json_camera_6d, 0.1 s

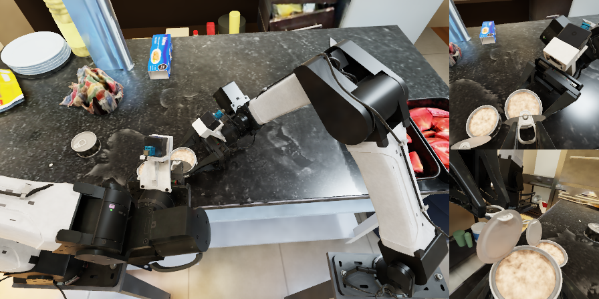R -89 25 583, -81 54 -23, -59 -72 37, 63. L -99 37 500, 13 -53 84, 99 12 -7, 21. Camera 562, -1 -56 -83
{"right": {"position": [-0.089, 0.025, 0.583], "rotation": [-0.031, -0.438, -0.899, -0.585, -0.721, 0.371], "gripper": 0.063}, "left": {"position": [-0.099, 0.037, 0.500], "rotation": [0.059, -0.840, -0.539, 0.990, 0.118, -0.075], "gripper": 0.021}}

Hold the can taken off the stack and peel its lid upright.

{"right": {"position": [-0.073, 0.019, 0.625], "rotation": [-0.160, -0.451, -0.878, -0.505, -0.727, 0.466], "gripper": 0.023}, "left": {"position": [-0.094, 0.078, 0.506], "rotation": [0.056, -0.804, -0.592, 0.974, 0.174, -0.144], "gripper": 0.000}}
